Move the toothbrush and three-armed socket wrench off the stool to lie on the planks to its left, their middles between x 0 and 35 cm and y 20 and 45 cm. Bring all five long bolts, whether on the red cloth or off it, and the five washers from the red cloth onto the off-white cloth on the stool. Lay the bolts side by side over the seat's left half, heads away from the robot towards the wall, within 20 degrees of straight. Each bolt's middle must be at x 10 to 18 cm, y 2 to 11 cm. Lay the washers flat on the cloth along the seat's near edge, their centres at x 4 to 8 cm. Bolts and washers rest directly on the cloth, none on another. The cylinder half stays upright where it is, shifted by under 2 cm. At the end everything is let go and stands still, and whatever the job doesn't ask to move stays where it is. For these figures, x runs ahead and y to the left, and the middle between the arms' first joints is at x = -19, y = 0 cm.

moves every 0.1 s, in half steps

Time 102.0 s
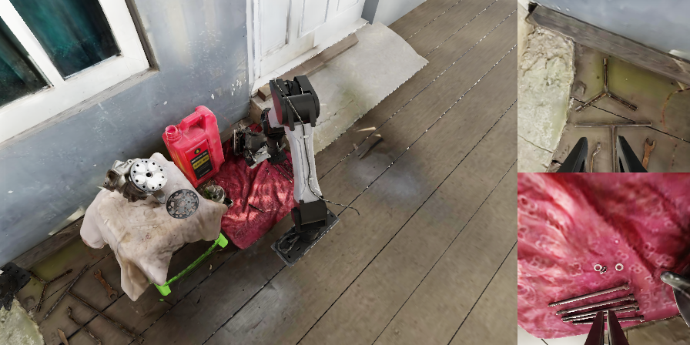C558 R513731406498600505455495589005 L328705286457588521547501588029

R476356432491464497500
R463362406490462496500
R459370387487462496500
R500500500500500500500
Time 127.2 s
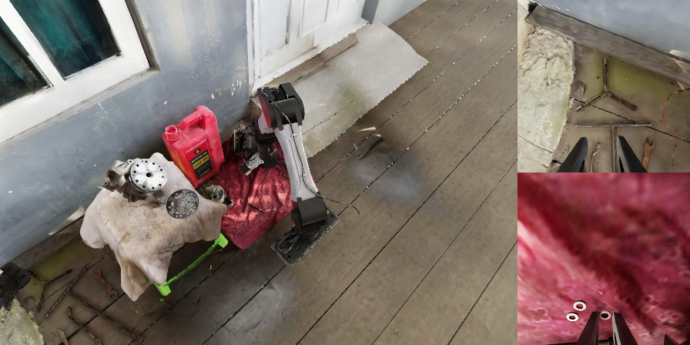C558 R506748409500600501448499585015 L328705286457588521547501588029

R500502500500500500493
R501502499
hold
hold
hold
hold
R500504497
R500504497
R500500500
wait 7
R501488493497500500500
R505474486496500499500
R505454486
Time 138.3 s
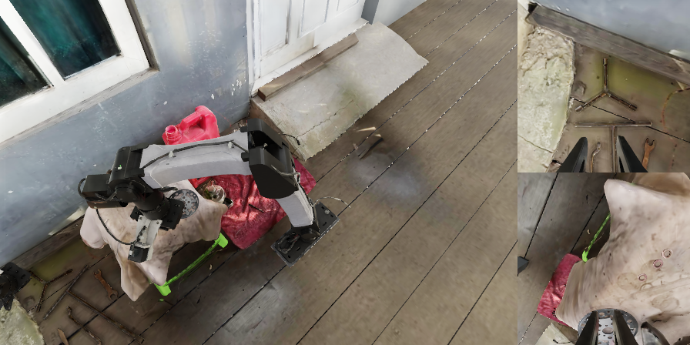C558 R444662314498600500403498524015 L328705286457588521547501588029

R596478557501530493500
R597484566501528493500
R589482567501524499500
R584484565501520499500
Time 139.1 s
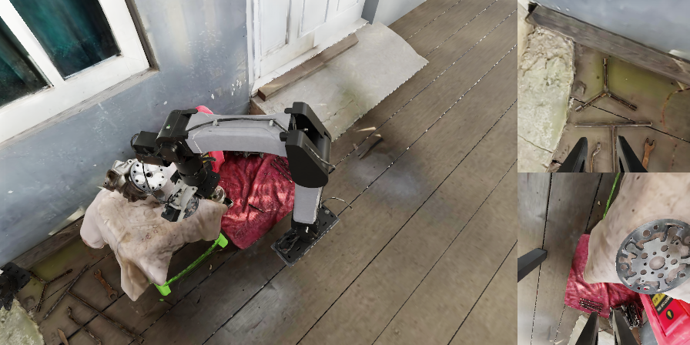C558 R465661335502600499412502547015 L328705286457588521547501588029

R572506558501510501500
R569508564504512504500
R562514560503512506500
R557520559504512504500
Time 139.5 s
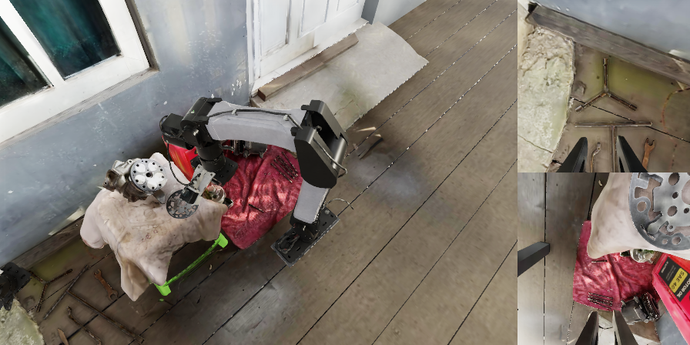C558 R475664346503600498417503556015 L328705286457588521547501588029

R553530560504514504500
R550534557506514506500
R547538557506514506500
R543540556509514506500
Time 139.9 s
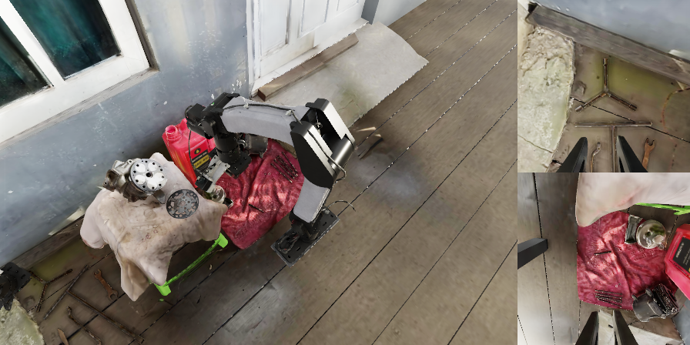C558 R482671355503600497423504564015 L328705286457588521547501588029

R539544555509514506500
R538550553509516503500
R526534536509510503500
R523542536507510501500
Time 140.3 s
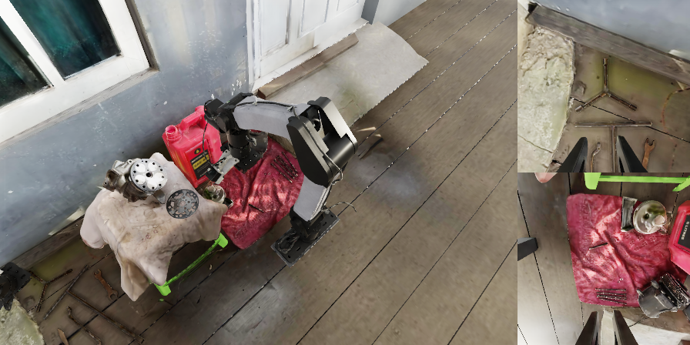C558 R487678364500600499431500572015 L328705286457588521547501588029

R527554538504512499500
R537570548504518496500
R539574549504520496500
R533572549506520497500
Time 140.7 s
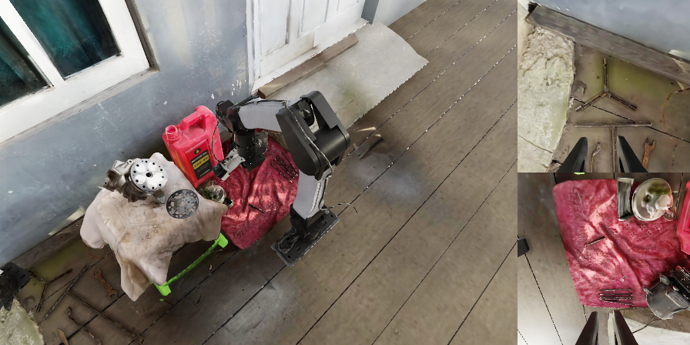C558 R491687371501600499438501578015 L328705286457588521547501588029

R532570550508520497500
R532572550508520497500
R533572552507522496500
R533572552507522496500
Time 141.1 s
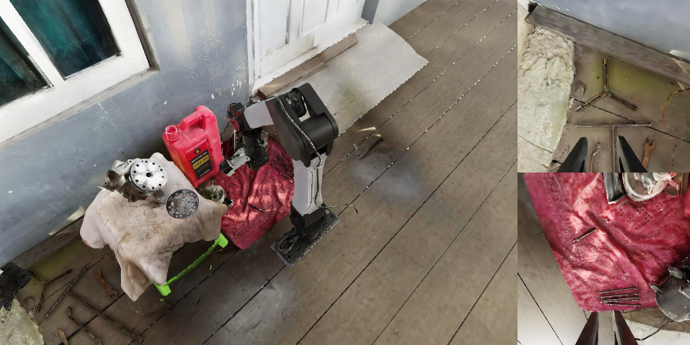C558 R496699379501600499448501585015 L328705286457588521547501588029

R525548535507516496500
R526546534507516496500
R527550535506518497500
R536566543504524496500
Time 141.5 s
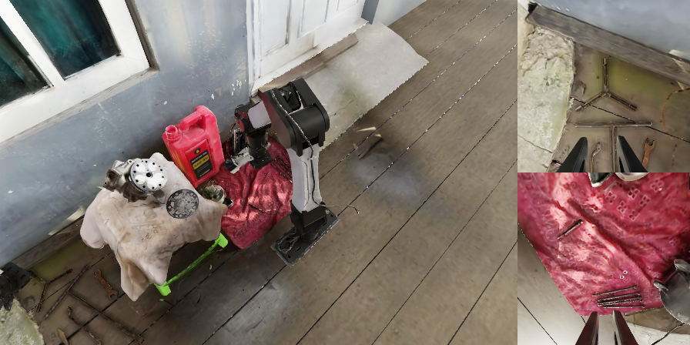C558 R499707385501600500455500589015 L328705286457588521547501588029

R529548531504518496500
R520544536507518496500
R519544546508520497500
R525560555508526497500
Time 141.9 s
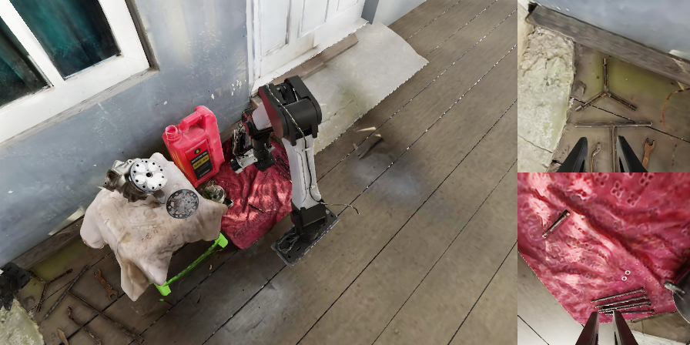C558 R503719390502600499463502593015 L328705286457588521547501588029

R523542542507522496500
R520540542508520497500
R518544548507520498500
R521556551507522498500
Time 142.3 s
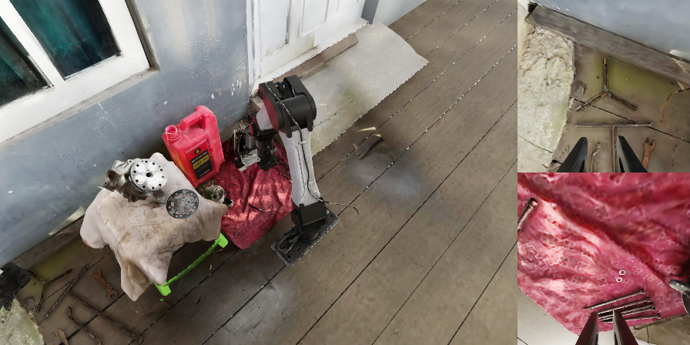C558 R506726396502600500470501595015 L328705286457588521547501588029

R520546536504518499500
R513536524504512499500
R507530521504508501500
R506532520504508501500
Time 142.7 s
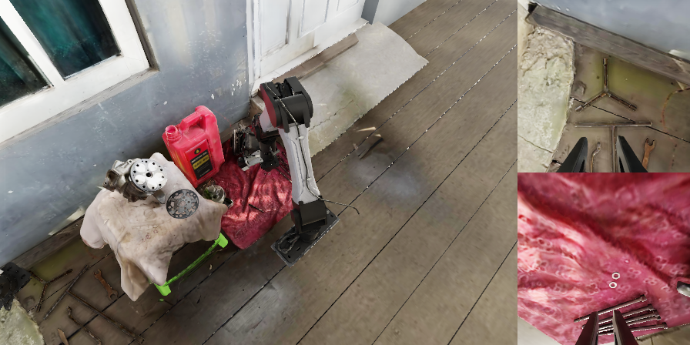C558 R508734400502600500475500597015 L328705286457588521547501588029

R507530513501508501500
R504524510501506501500
R500518508
R500514508
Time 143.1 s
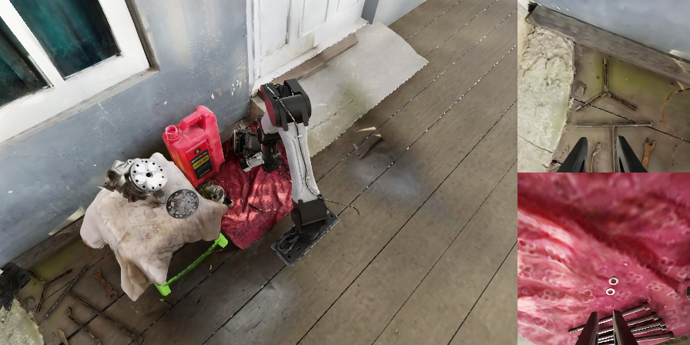C558 R510739402502600500477500597015 L328705286457588521547501588029

R500514506
R501514504500504503500
R501514504
R500508503
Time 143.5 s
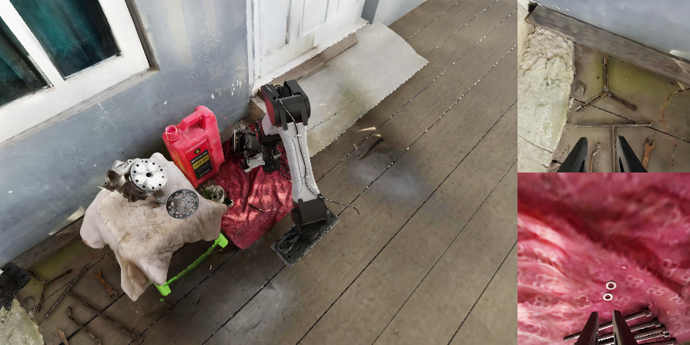C558 R510742403501600501479500598015 L328705286457588521547501588029

hold
hold
hold
hold
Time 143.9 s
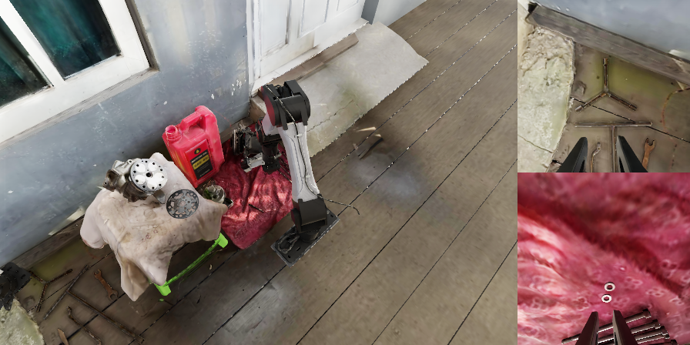C558 R510743403501600501479499598015 L328705286457588521547501588029

hold
hold
R500508500499500501517
R500516500499500501517
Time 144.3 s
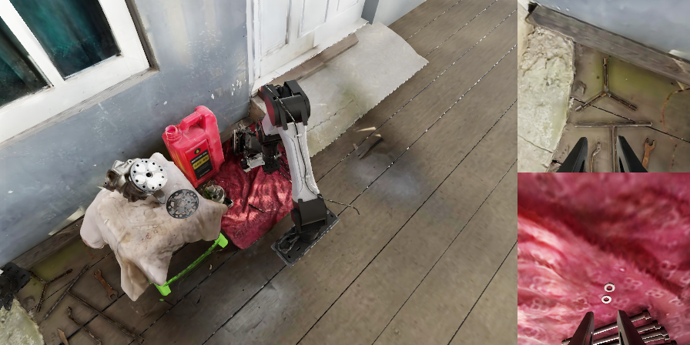C558 R510743403500600501479499598023 L328705286457588521547501588029

R501522501500500500509
R503524500
R503516500
R500514503
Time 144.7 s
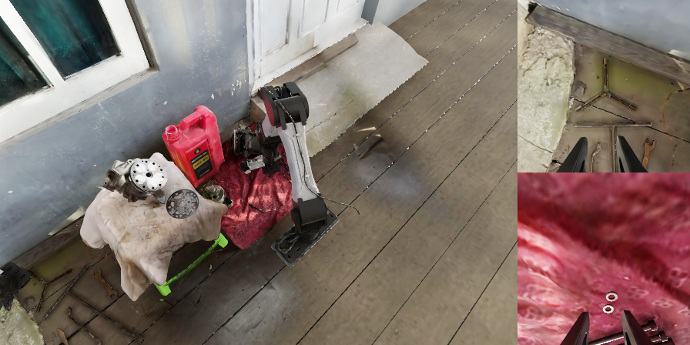C558 R510746402500600500479500598032 L328705286457588521547501588029

R501514504
R500520503
R503516500
R503510500
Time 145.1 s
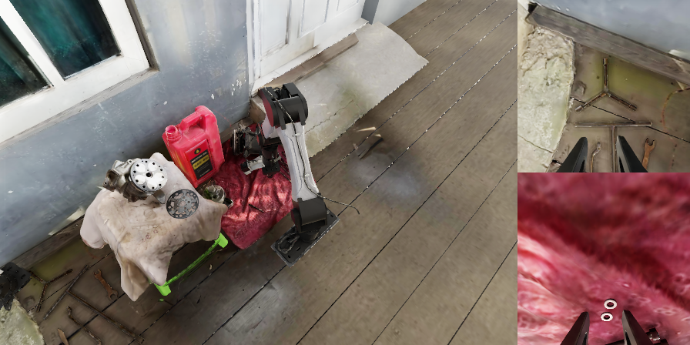C558 R510748403500600500479500598032 L328705286457588521547501588029

R501504501
hold
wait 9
R501502499500500500475
R501502499500500500475
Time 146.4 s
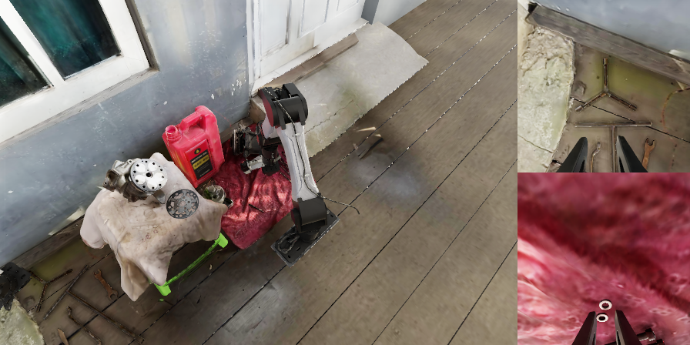C558 R510748404500600502479498598014 L328705286457588521547501588029

R503502494497500500489
R504502490
R504502490
R504502490
R504502490
R504502490
R504500490
R504500490
R500500500500500500500
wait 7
R503488491497500500500
R504476484496500499500
R504456484
R505436483
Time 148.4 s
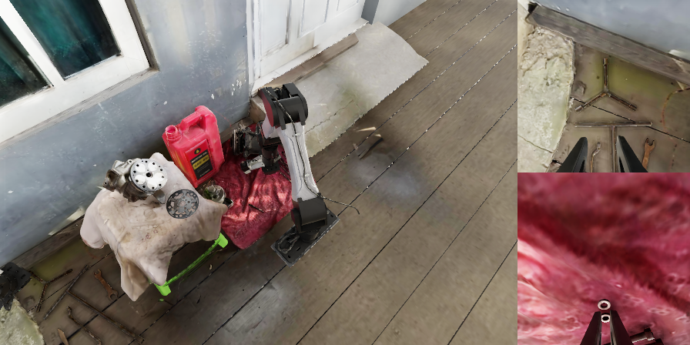C558 R510748404500600502479498598010 L328705286457588521547501588029

R503416483496494499500
R500402489499488499500
R496386487500476500500
R494378475497468500500
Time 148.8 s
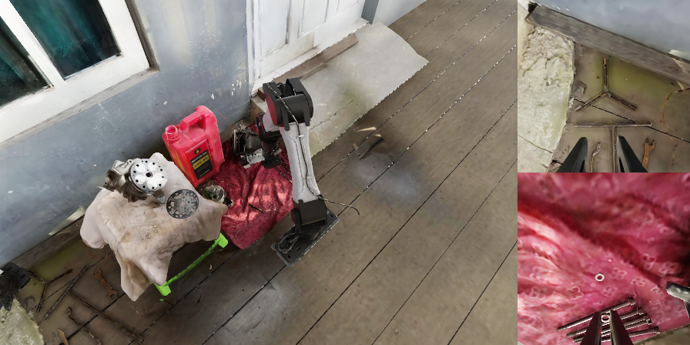C558 R509736405499600504474496597010 L328705286457588521547501588029

R487364454494460497500
R479356438494456497500
R469360411491454497500
R462368393490456496500
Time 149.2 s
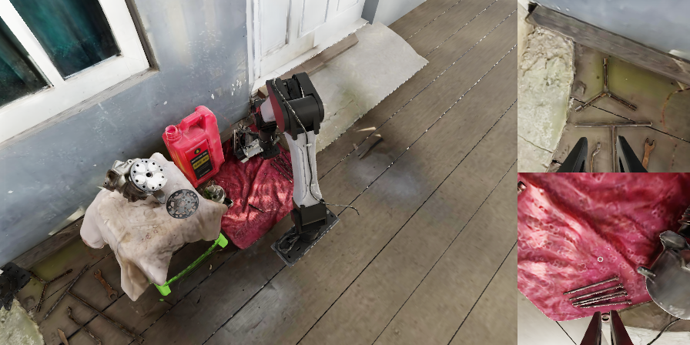C558 R506718403497600507459492591010 L328705286457588521547501588029

R463380380486458495500
R466384375486460495500
R470386373486464492500
R474388372486464492500
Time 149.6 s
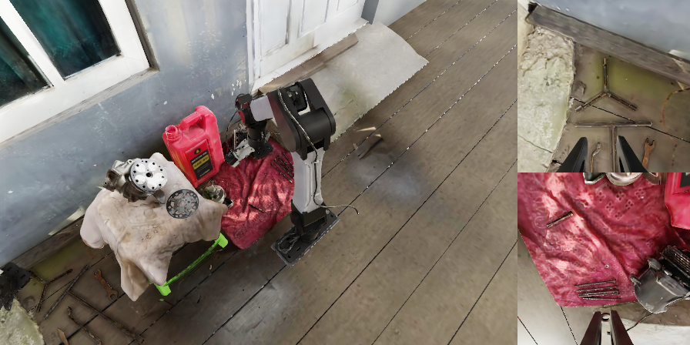C558 R496698389496600506440493579010 L328705286457588521547501588029

R476388370486466492500
R480390372487466490500
R477388377489468492500
R473384384493468493500
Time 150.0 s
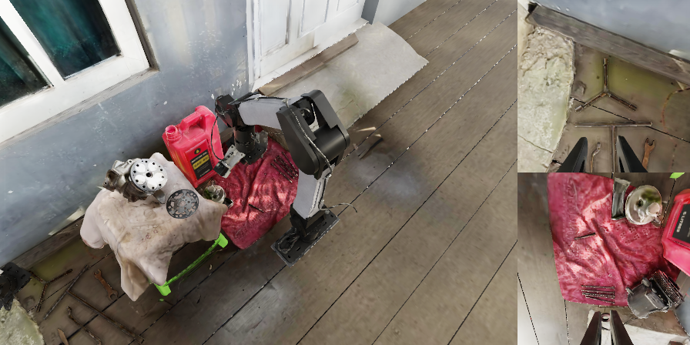C558 R488683373497600502424496565010 L328705286457588521547501588029

R471388383493472493500
R474394377493474493500
R480412386494478492500
R487426396494484492500
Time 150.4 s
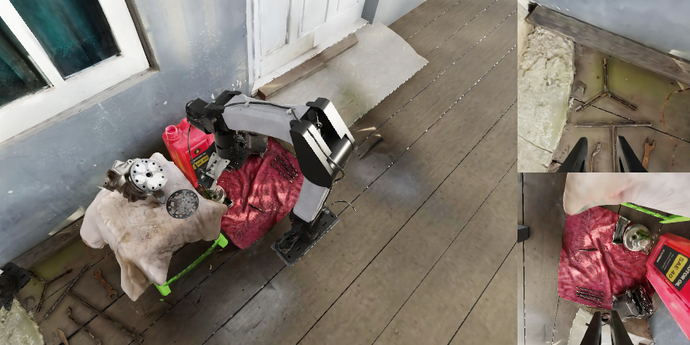C558 R479671359497600501414497551010 L328705286457588521547501588029

R493434407496488493500
R505448435497494494500
R502454435499494496500
R495458428499492496500
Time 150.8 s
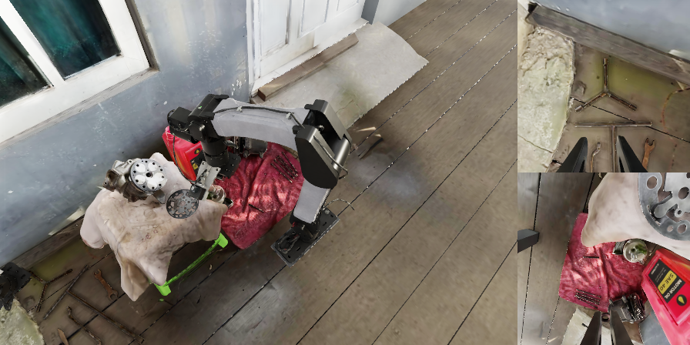C558 R474664348499600500409499543010 L328705286457588521547501588029

R482456415499486496500
R492464436499492496500
R493476441498496493500
R489486434497494492500
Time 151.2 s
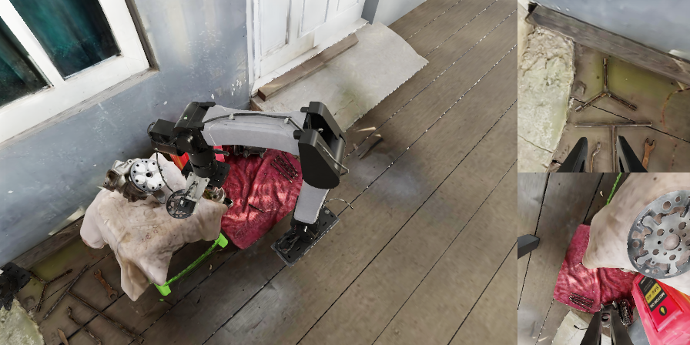C558 R468661339498600500407498536010 L328705286457588521547501588029

R476484421498490493500
R488484441500494494500
R488486444500494494500
R485486441500492494500
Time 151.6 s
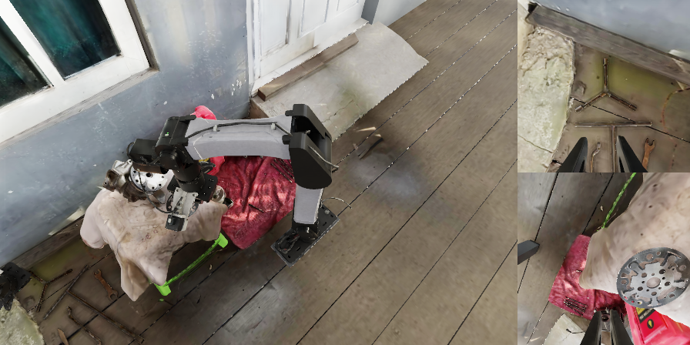C558 R461660328499600500404499528010 L328705286457588521547501588029

R471486427500488494500
R486488445500492494500
R482492452503492494500
R474494455503488494500
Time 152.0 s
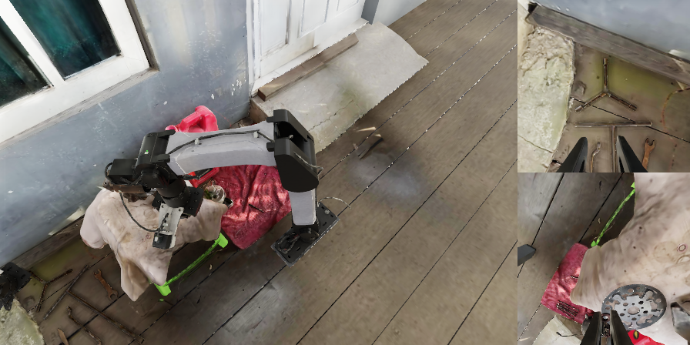C558 R455661320499600500402499521010 L328705286457588521547501588029

R455496448504482496500
R453510462503480494500
R462518485503484494500
R470518499503486494500
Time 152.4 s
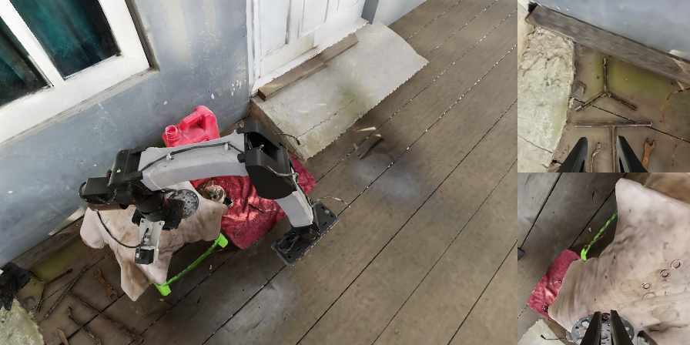C558 R444665314501600500401501512010 L328705286457588521547501588029

R476512502501486499500
R476506502500488500500
R483498503500490503500
R485498504500494503500
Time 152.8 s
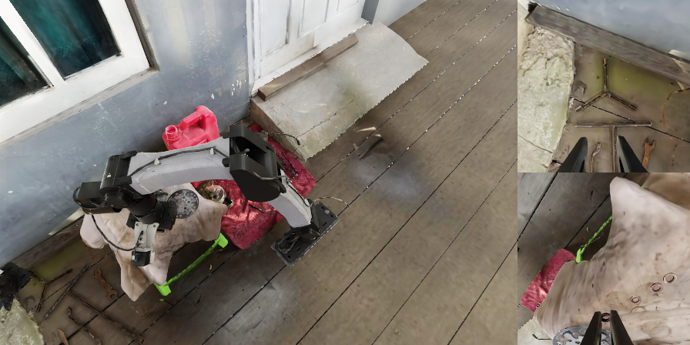C558 R440668314502600500400502507010 L328705286457588521547501588029

R489500506
R487502504
R486502506
R486502506
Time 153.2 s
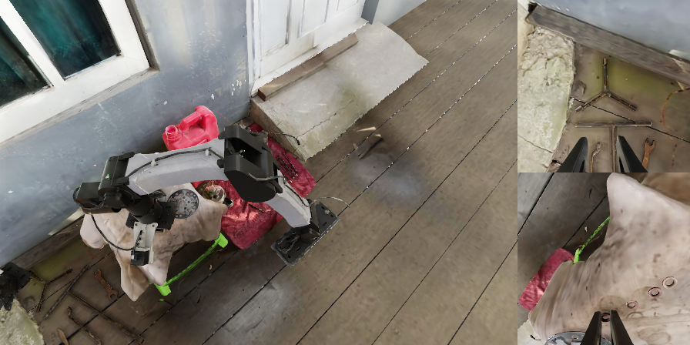C558 R438670315503600500400503507010 L328705286457588521547501588029

R486500506
R487498504
R492494503
R494494500
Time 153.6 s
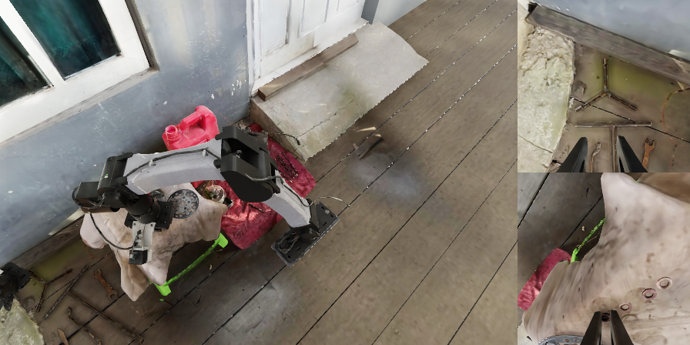C558 R437671315502600500400502507010 L328705286457588521547501588029

R497494500
R497494500
R497494500
R497494500
R497494500
R497494500
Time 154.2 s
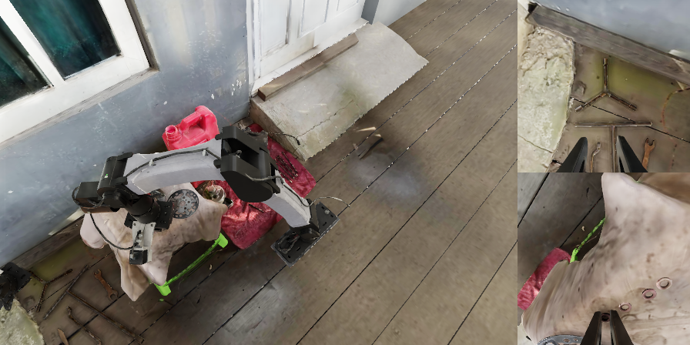C558 R437671315502600500400502506010 L328705286457588521547501588029

R497494500
R497494500
R499494501
R500494500
R500494500
R500494500
R500494500
R501496501
R501496501
R501496501
R501496501
R501496501
R501496501
R501496501
R501496501
R501496499
R501496499
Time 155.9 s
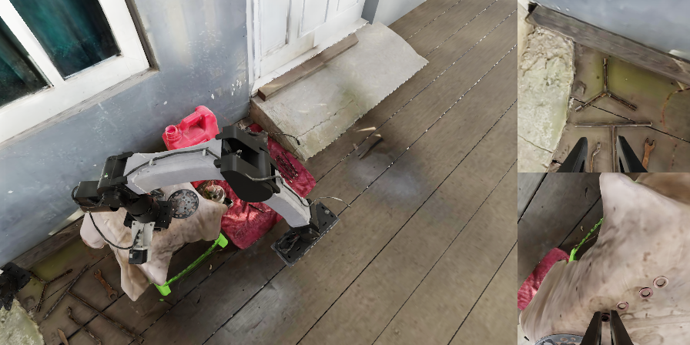C558 R436671315501600500400501506010 L328705286457588521547501588029

R501496499500500500506
R501496499500500500506
R501496499500500500505
hold
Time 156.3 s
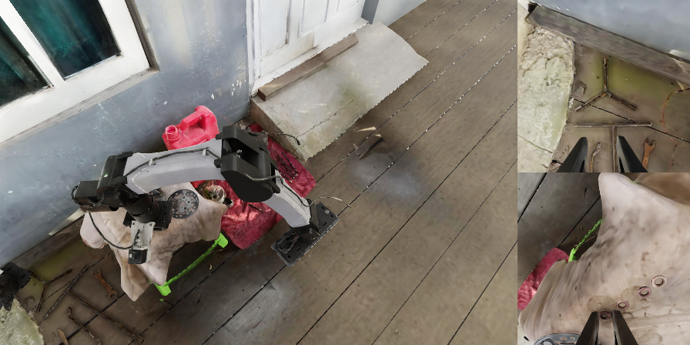C558 R436671315501600500400501506015 L328705286457588521547501588029

R503498500
R503498500
R503480500500500506500
R503462500500500511500
R503442500500500517500
R504422499500500523500
R517428497500506517500
R530446495502512510500
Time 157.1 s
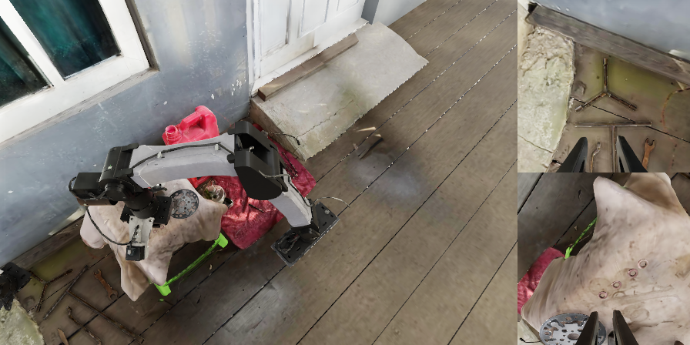C558 R436663315493600499400493506015 L328705286457588521547501588029

R552466492500524497500
R576480490500536489500
R598488506500540483500
R609488520500542483500
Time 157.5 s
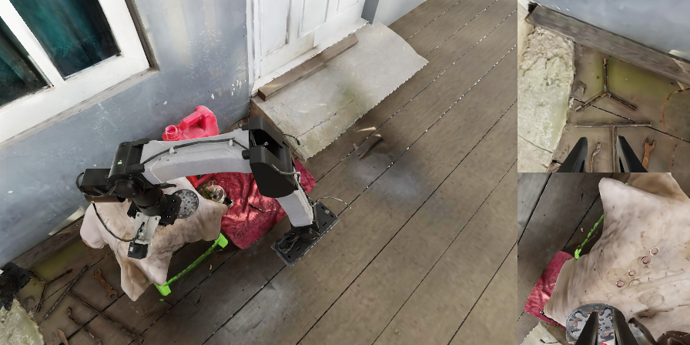C558 R443660315495600500402495519015 L328705286457588521547501588029

R605486530500538486500
R597490547500534489500
R590494560501532490500
R590500565500528492500
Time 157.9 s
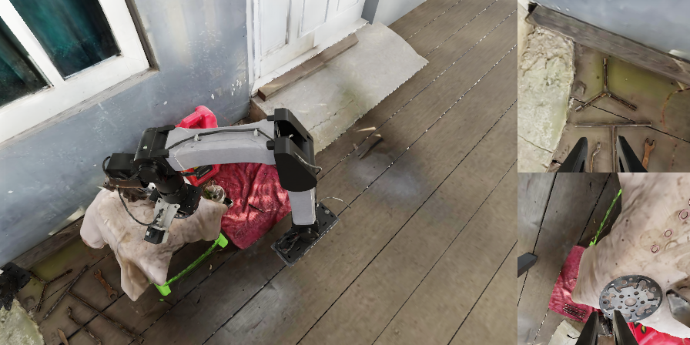C558 R454659322497600500405498532015 L328705286457588521547501588029

R571500544500520492500
R567500543500516494500
R566504547500512494500
R579508560500514494500
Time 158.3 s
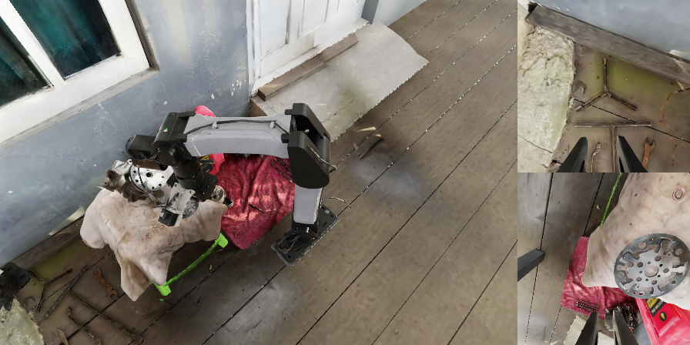C558 R463659333500600500410500545015 L328705286457588521547501588029

R560504544500508497500
R556510540501508499500
R554518544501508499500
R563528558501512499500
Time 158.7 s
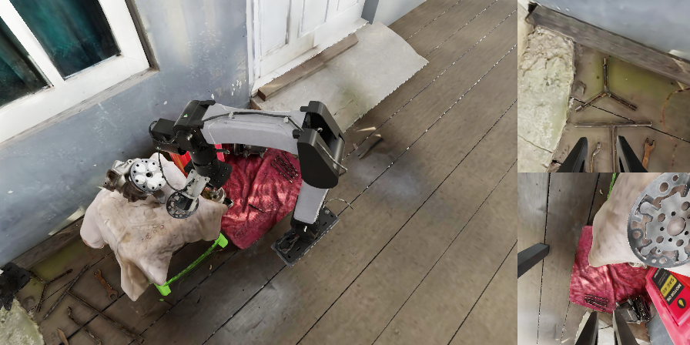C558 R472661341502600499414502552015 L328705286457588521547501588029

R545520546501508501500
R537526542503508503500
R536534546504510504500
R545544557503516503500
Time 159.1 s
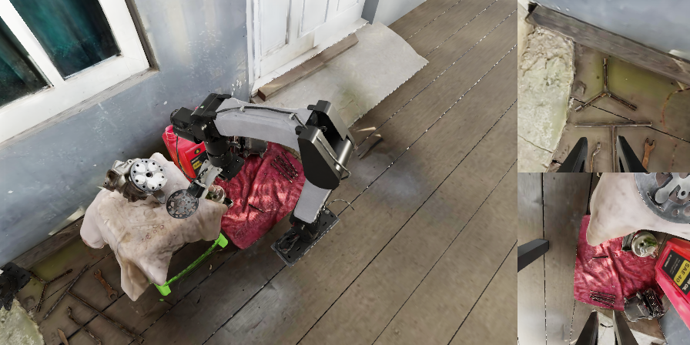C558 R478666350502600498419503559015 L328705286457588521547501588029

R533532543504512504500
R526536542504510504500
R527544543506510503500
R535556553506516503500
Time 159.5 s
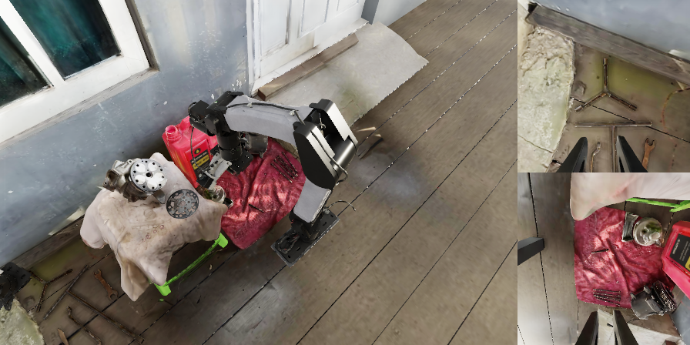C558 R483671358501600499425502566015 L328705286457588521547501588029

R527546541504512501500
R522552538506512500500
R522564544504514499500
R532580550501520496500
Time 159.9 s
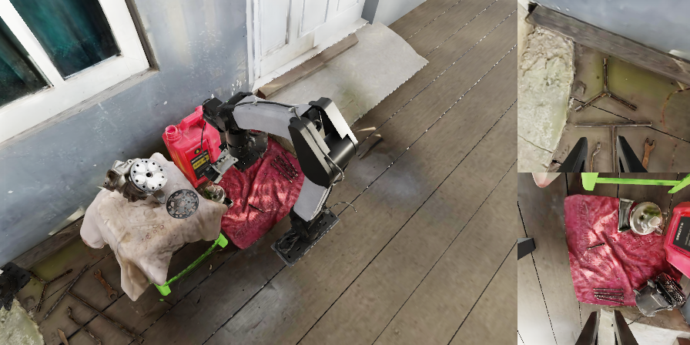C558 R486676364499600500430499572015 L328705286457588521547501588029

R526566539501514496500
R520564536504514499500
R520566539504514499500
R529580545503520497500
